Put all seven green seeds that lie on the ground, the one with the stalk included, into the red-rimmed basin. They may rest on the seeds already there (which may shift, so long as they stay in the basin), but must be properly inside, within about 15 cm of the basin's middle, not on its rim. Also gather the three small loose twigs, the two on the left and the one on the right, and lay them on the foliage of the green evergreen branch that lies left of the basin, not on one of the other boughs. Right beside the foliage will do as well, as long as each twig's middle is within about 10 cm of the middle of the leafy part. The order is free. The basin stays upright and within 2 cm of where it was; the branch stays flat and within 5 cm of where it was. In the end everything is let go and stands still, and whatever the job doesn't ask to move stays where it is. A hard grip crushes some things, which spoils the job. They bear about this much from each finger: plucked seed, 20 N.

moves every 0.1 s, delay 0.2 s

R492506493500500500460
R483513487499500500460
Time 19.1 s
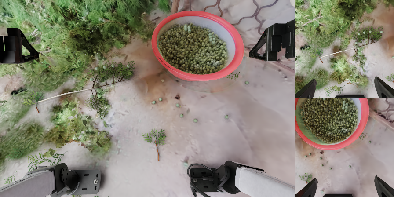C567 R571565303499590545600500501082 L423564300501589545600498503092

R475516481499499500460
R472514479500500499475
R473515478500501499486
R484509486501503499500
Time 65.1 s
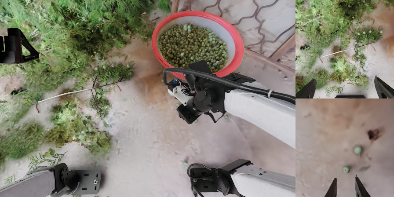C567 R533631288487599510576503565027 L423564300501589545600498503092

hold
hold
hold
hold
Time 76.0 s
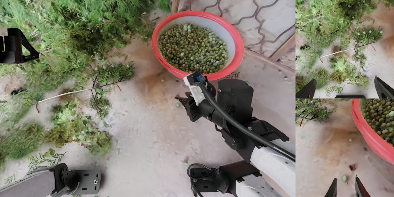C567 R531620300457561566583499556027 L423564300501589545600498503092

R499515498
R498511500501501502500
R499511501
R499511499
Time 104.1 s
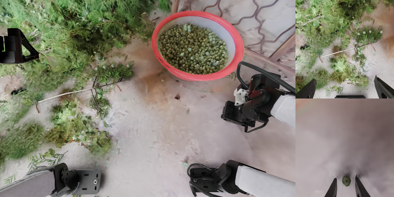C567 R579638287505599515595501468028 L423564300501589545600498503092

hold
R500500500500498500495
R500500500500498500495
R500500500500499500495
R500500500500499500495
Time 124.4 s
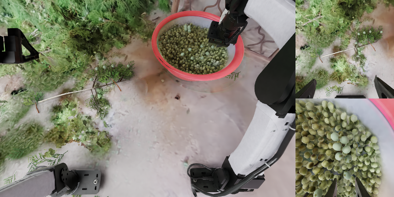C567 R568614358509595530595500470028 L423564300501589545600498503092

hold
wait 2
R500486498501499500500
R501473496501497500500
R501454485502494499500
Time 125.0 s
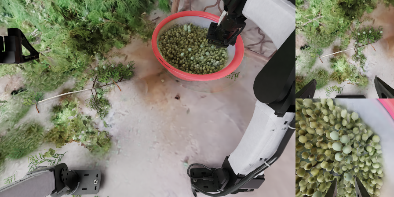C567 R568614357509595530595500470028 L423564300501589545600498503092

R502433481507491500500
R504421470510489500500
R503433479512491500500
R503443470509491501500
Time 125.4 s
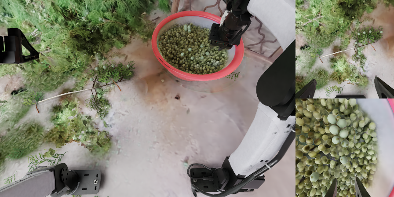C567 R567601348509595529597498476028 L423564300501589545600498503092

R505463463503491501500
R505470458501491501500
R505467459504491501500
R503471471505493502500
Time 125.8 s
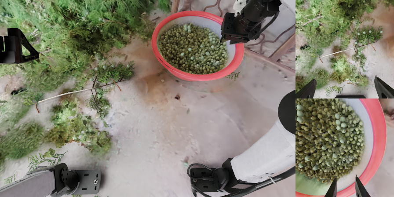C567 R568590337507594532599498483028 L423564300501589545600498503092

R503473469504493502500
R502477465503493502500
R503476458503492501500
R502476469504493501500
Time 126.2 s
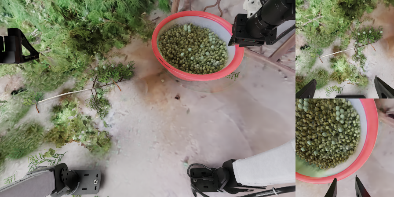C567 R569585329505594533599499487028 L423564300501589545600498503092

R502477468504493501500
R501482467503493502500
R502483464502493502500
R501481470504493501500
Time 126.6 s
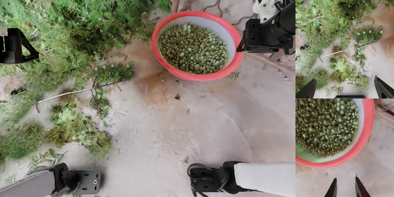C567 R570580317504594535600499493028 L423564300501589545600498503092

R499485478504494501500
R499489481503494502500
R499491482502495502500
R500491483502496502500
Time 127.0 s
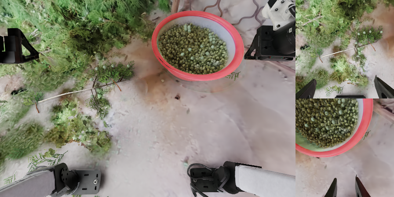C567 R571577311503593537600499496028 L423564300501589545600498503092

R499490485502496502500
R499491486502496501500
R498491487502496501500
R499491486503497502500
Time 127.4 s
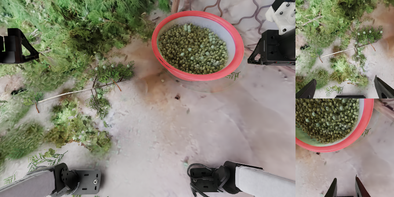C567 R571576307502593537600499499028 L423564300501589545600498503092

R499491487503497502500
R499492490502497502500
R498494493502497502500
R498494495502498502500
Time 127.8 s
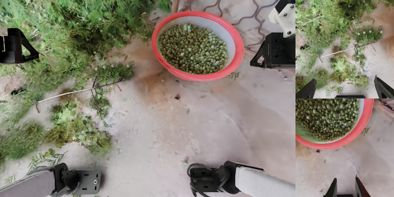C567 R571575305501593537600499500028 L423564300501589545600498503092

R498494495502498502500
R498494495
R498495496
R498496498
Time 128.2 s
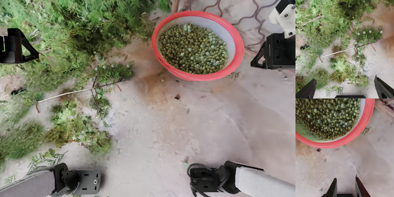C567 R571574304500592538600500501028 L423564300501589545600498503092

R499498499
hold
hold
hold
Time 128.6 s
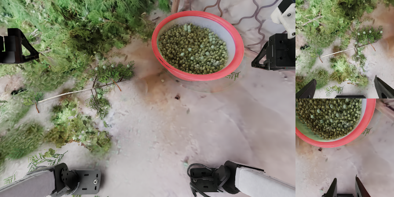C567 R570573303498592539600501502028 L423564300501589545600498503092

L493509499499499500460
L486519497499497500460
L479530495496494499460
L477534492495492498475
